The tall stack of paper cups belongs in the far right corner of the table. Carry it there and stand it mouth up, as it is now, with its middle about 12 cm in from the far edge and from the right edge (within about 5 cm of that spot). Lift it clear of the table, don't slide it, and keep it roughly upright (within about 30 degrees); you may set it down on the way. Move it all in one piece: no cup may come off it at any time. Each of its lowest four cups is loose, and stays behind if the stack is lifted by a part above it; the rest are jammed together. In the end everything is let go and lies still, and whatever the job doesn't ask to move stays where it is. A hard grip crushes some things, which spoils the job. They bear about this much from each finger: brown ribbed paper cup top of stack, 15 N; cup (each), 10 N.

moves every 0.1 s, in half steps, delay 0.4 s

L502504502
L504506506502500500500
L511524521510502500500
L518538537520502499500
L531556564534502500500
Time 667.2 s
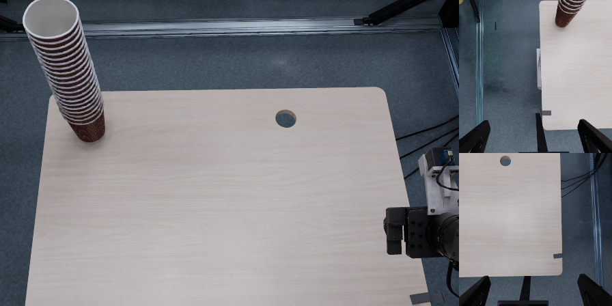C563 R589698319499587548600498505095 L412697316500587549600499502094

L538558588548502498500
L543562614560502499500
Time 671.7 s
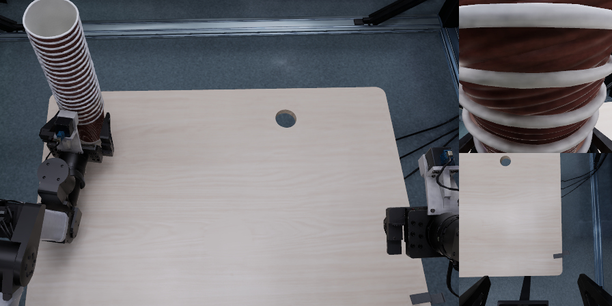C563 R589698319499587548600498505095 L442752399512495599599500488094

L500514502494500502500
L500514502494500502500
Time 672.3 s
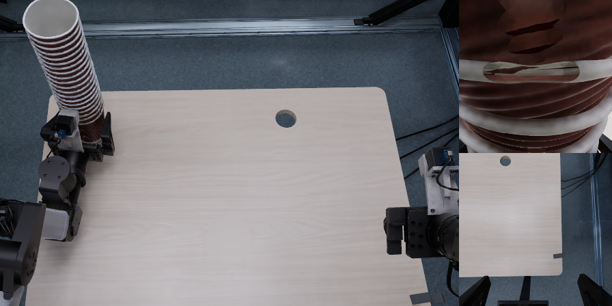C563 R589698319499587548600498505095 L442754400512497599599500488094

hold
hold
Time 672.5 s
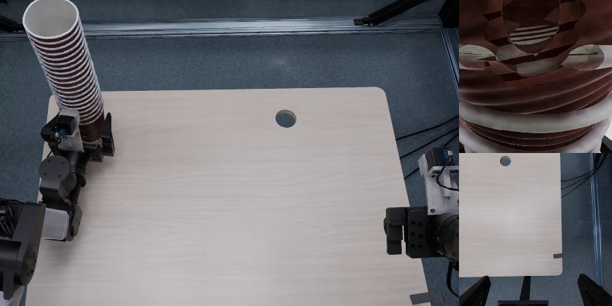C563 R589698319499587548600498505095 L442755400512498599599500488094

L500500500500500500495
L500500500500500500495
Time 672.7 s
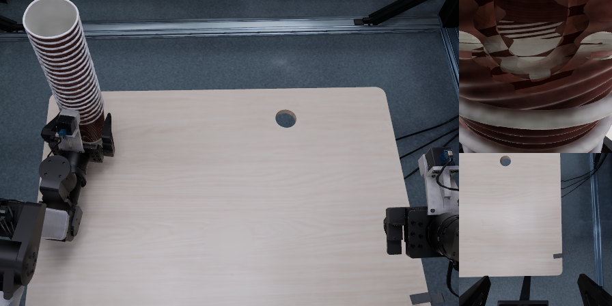C563 R589698319499587548600498505095 L442755400512499599599500488094

L500500500500500500495
L500500500500500500495
L500500500500500500495
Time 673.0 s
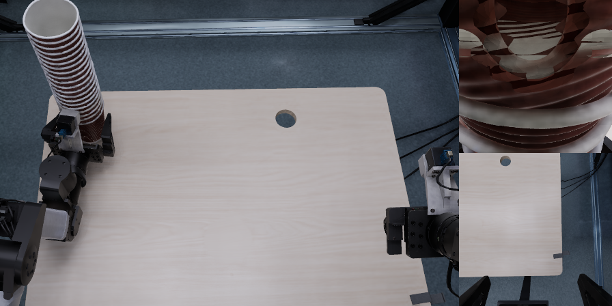C563 R589698319499587548600498505095 L442755400512499599599500488093

L500500500500500500495
L500500500500500500495
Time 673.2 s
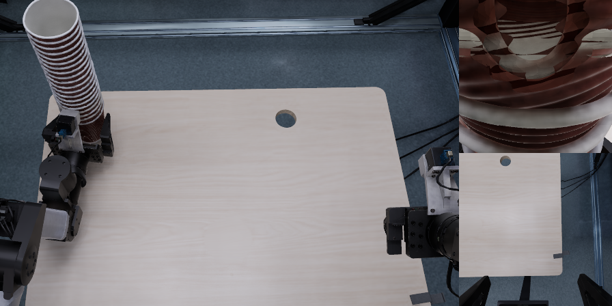C563 R589698319499587548600498505095 L442755400512499599599500488090

L500500500500500500495
L500500500500500500495
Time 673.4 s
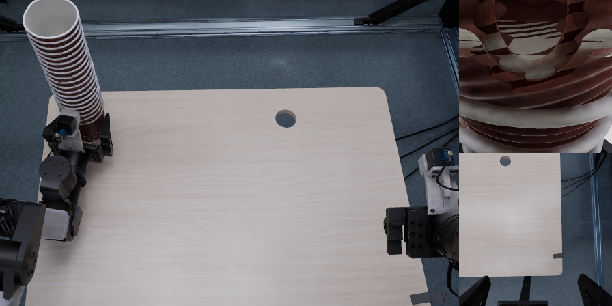C563 R589698319499587548600498505095 L442755400512499599599500488086

L500500500500502500495
L500500500500502500495
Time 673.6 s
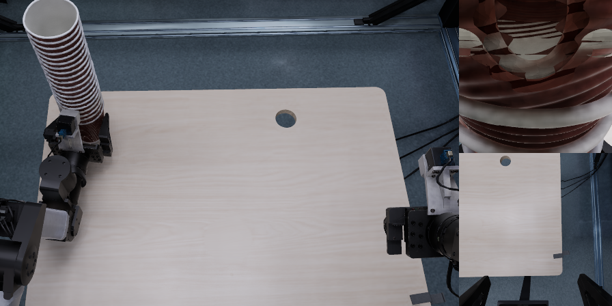C563 R589698319499587548600498505095 L442755400512499599599500488083

L500500500500502500495
L502500500500502500495
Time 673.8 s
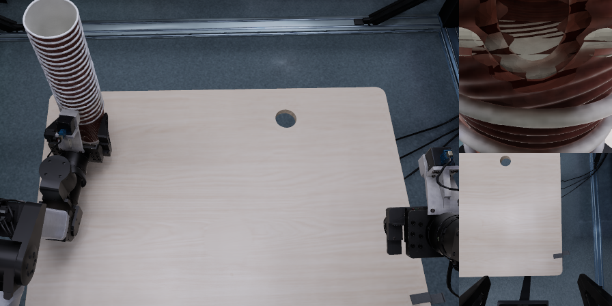C563 R589698319499587548600498505095 L441755400511499599599500489080

L502500500500502500509
hold
